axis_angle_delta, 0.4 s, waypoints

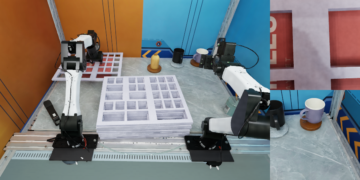R 334 -369 242, 89 -23 -39, -23 -97 4, 93. L 568 306 75, 43 0 -90, -1 -100 0, 60. Camera -385 33 676, 74 0 -67, 1 -100 1

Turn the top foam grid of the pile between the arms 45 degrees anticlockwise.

right position: 0.0 0.0 0.0; rotation: 0.30 -0.55 0.78 0.1
left position: -0.7 -0.5 5.2; rotation: 0.13 0.97 0.20 0.6; gripper: 6.0
